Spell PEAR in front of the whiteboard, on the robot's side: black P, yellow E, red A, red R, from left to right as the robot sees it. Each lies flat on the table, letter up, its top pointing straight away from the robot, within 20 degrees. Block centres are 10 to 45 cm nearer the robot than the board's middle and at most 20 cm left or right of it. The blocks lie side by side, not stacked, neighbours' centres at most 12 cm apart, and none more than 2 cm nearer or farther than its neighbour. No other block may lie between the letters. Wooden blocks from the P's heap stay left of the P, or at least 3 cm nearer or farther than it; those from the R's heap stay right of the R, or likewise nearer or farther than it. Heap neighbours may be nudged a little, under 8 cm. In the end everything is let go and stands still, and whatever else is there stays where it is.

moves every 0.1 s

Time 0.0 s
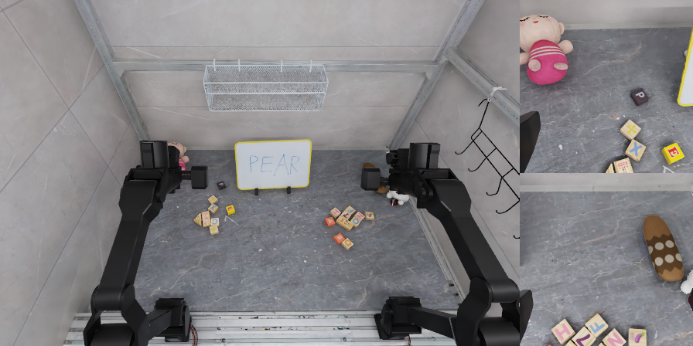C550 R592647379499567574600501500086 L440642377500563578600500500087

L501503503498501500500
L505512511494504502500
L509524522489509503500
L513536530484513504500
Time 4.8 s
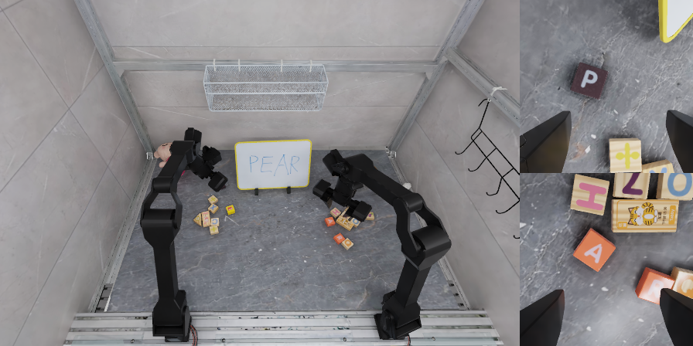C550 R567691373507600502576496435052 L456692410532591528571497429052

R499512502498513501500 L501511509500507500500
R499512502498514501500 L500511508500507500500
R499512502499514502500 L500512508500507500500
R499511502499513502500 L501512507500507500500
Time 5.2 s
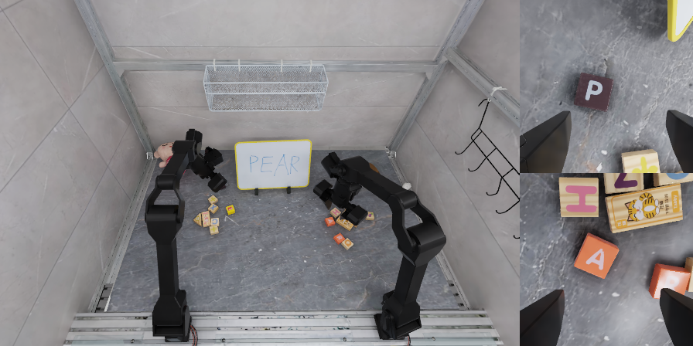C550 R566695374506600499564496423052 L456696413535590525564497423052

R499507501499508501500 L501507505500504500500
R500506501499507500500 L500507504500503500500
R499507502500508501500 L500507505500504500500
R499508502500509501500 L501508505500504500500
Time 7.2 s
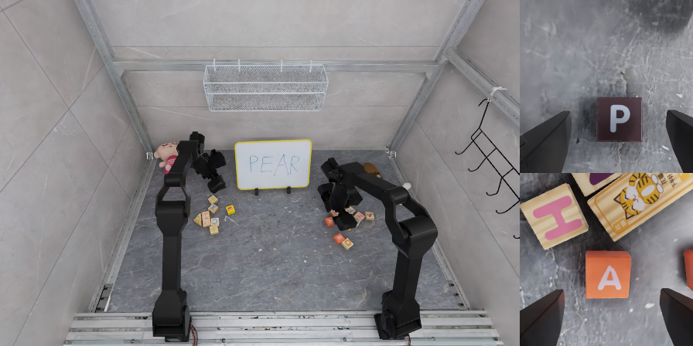C550 R566706376501600496526496404052 L458707419540590518547497412052

R500503500500503500500 L499503502
hold
hold
hold
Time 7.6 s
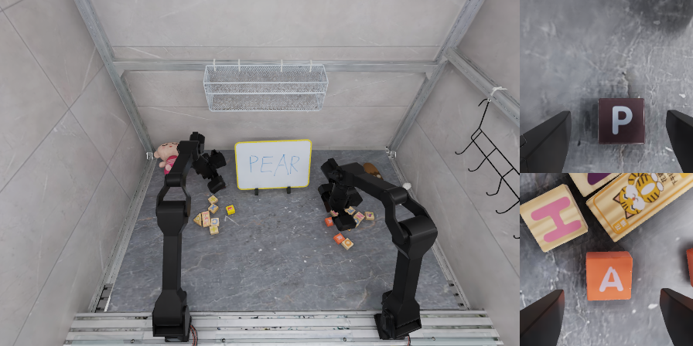C550 R566706376501600496524496403052 L457707419540590517546496411052

hold
R500503500 L500503499
R500506500 L500506499
R500507500 L501507499
R500506500 L501505499
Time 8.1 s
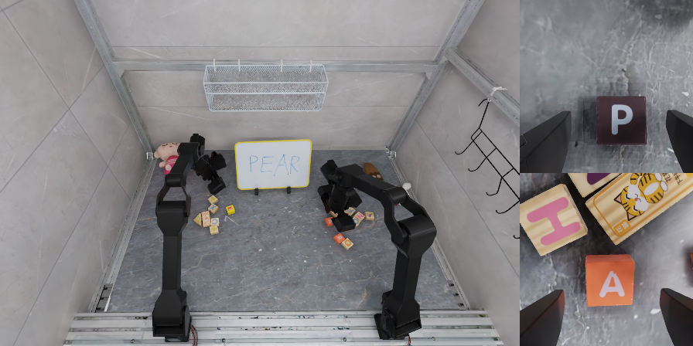C550 R566708376501600496524496403052 L457709419540590517546496411052

R500506500 L501505499
R500505500 L500505499
R500505500 L500505499
R500504500 L500504500
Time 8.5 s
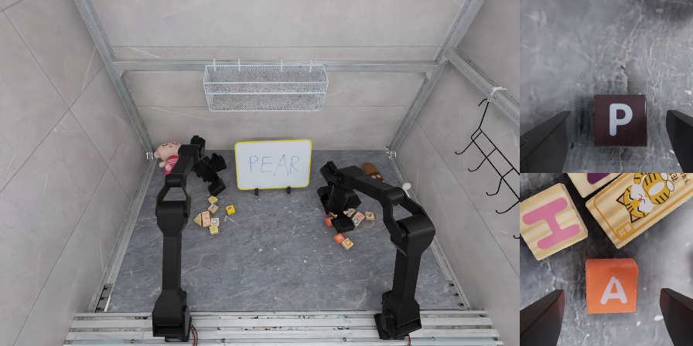C550 R566710376501600496524496403052 L458711419540590517546496411052

R500505500 L500504500
R500504500 L500504500
R500504500 L500504499
R500504500 L500502500
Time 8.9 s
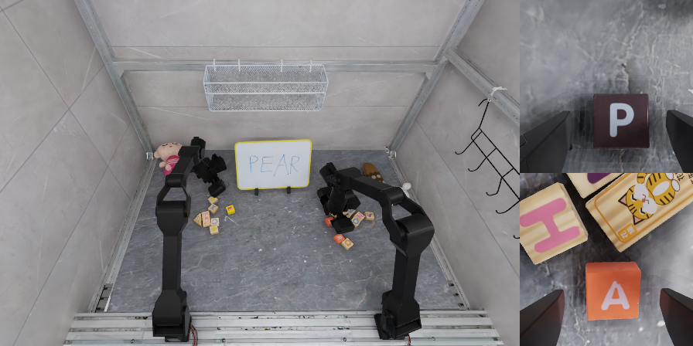C550 R566712376501600496524496403052 L458713419540590517546497411052

R500505499 L500503500
R500505500 L500502500
R500505500 L500504500
R500504500 L500503500
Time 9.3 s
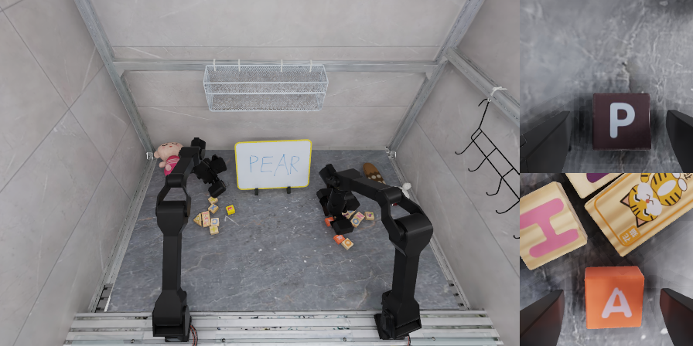C550 R566714376501600496524496403052 L458714419540590517546497411052

R500502500
hold
hold
hold
R500500500500499500460 L500501500500501500460
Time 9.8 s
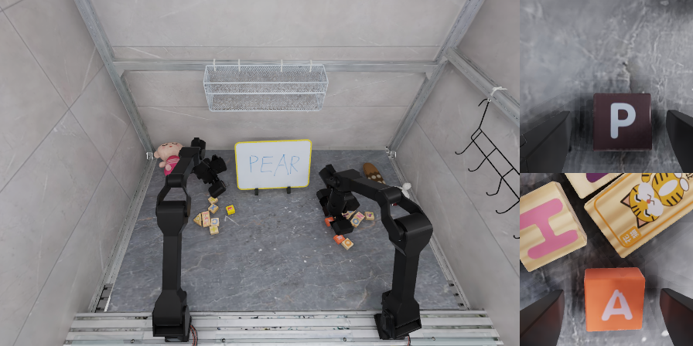C550 R566714376501600496524496403052 L458714419540590518546497411052

R500500500500499500460 L500501499500501500460
R500500500500500500462 L500500500500500500461
R500500500500500500476 L501500499500500500474
R500500500500500500477 L500500500500500500475
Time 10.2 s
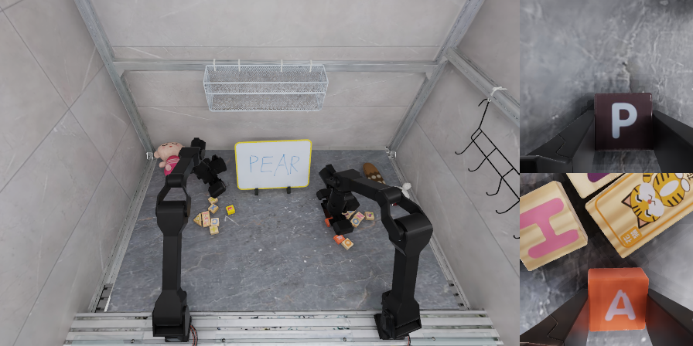C550 R566714376501600496525496403025 L458714419541590518546497411026

R500500500500500500477 L500501500500500500475
R500495500 L500495499
R500490500 L501490496499498500490
R500488500 L503488495500496500490
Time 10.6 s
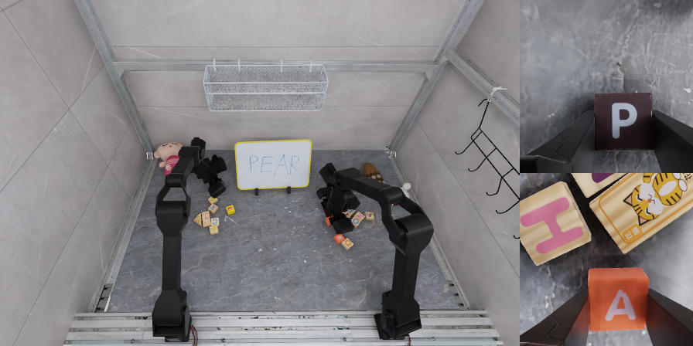C550 R566712376501600496525496403025 L458712418540590517547496412026

R499488500500499500490 L503488494501494500490
R497489499500497500490 L503490492500493500490
R495490499500495500490 L503490491500493500490
R492492499500492500490 L505492491501493500490
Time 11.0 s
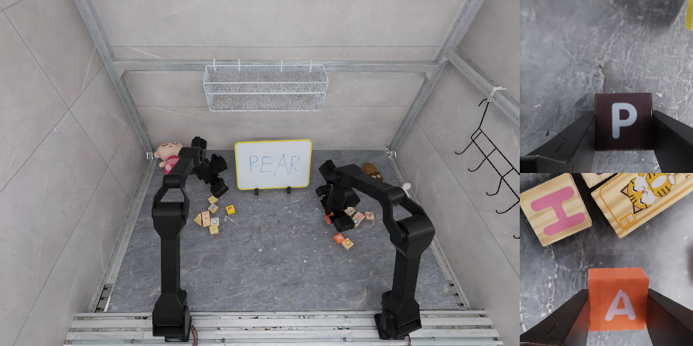C550 R564708376501600496529495404025 L459708414538590521555496416026

R490493499500490500490 L505495489500492500490
R489496499500489500490 L505497488500491500490
R489498499500489500490 L505498488500491500490
R489500499500489500490 L505499489500491500490
